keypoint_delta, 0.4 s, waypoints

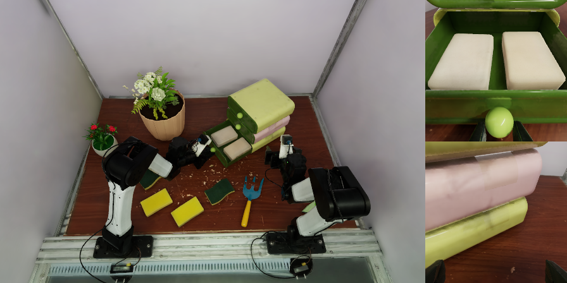R 272 827 519, -2 34 94, 100 -4 3, 89. L -16 881 536, 78 39 49, 54 -1 -84, 23. Camera 920, -1 83 56, 100 1 0

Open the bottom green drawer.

R500500500 L479496487497502503503502494
